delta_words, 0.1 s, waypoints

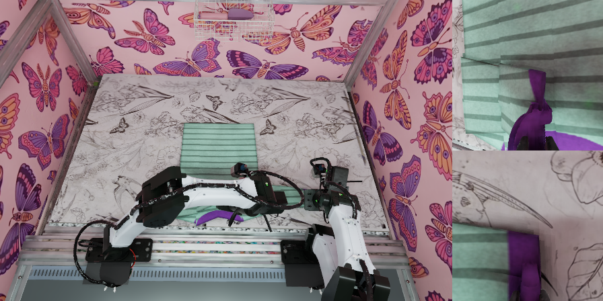R 312 894 352, -1 91 41, 100 1 0, 11. L 7 845 334, -40 81 43, 89 45 -1, 11. Camera 926, 2 86 52, 100 -2 0

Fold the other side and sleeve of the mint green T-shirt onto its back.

R left 1 tipaway 0 close 11 L right 5 down 4 near 1 tipnear 1 ccw 1 tipright 2 close 11
